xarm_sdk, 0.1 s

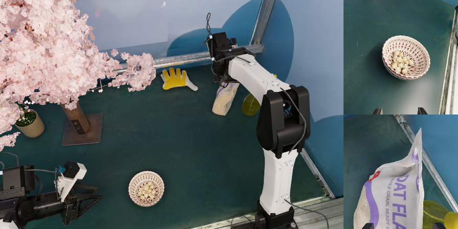R 498 -363 171, 44 -54 -72, -50 -81 30, 56. L 173 164 138, 21 -85 -49, -86 -40 32, 34. Camera -98 11 807, 59 -14 -80, -22 -98 1
right.set_servo_cartesian([497.7, -363.4, 171.0, 157.0, -39.0, -16.8])
right.set_gripper_position(513)
left.set_servo_cartesian([173.4, 163.8, 138.0, 146.9, -54.5, -37.1])
left.set_gripper_position(310)

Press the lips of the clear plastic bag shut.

right.set_servo_cartesian([492.0, -363.2, 206.5, 156.3, -40.7, -16.4])
left.set_servo_cartesian([173.4, 163.9, 137.9, 146.9, -54.5, -37.1])
